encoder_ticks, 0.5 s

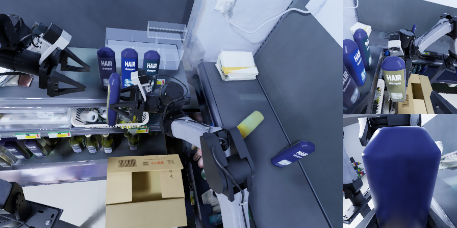R joints 37 138 92 55 -69 22, 351 159 185, -28 96 7, 93 29 -24, 57. L joints 15 96 86 -80 75 80, 330 236 280, 26 -93 -28, -93 -31 18, 86. Camera -1 2 698, 58 -4 -82, 21 -96 20
2473,3621,3097,2678,1262,2296,57,2223,3135,3021,1140,2900,2959,86

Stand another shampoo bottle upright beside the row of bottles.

2482,3612,3110,2716,1260,2305,16,2223,3135,3021,1140,2900,2959,86
